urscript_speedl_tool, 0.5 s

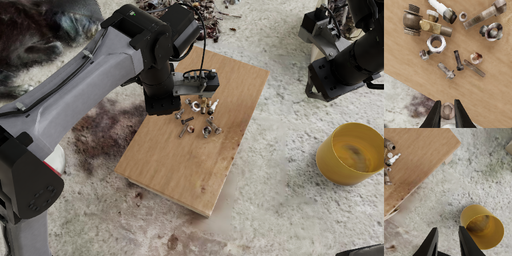R 232 458 319, -14 96 26, 91 2 42, 28. L -60 552 336, 7 99 9, 16 8 -98, 18. Camera 723, -1 89 46, 100 1 0

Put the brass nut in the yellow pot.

speedl(in_tool([0.026, -0.048, 0.027, 0.03, -0.06, -0.20]), a=5) # right
rq_move(181) # right
speedl(in_tool([-0.095, -0.060, -0.023, 0.07, 0.00, -0.43]), a=5) # left
rq_move(216) # left
